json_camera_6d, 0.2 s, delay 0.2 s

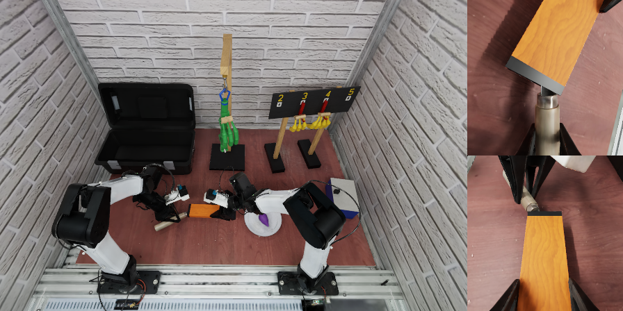R -79 218 909, -79 35 51, 6 -78 63, 51. L -228 249 906, 54 65 54, 38 38 -84, 22. Camera 904, 1 -62 -79
{"right": {"position": [-0.079, 0.218, 0.909], "rotation": [-0.612, -0.521, -0.595, 0.055, -0.779, 0.625], "gripper": 0.051}, "left": {"position": [-0.228, 0.249, 0.906], "rotation": [0.749, -0.662, 0.040, 0.383, 0.382, -0.841], "gripper": 0.022}}

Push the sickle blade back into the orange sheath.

{"right": {"position": [-0.078, 0.230, 0.924], "rotation": [-0.619, -0.527, -0.582, 0.067, -0.774, 0.630], "gripper": 0.010}, "left": {"position": [-0.228, 0.254, 0.915], "rotation": [0.746, -0.664, 0.047, 0.393, 0.383, -0.836], "gripper": 0.000}}
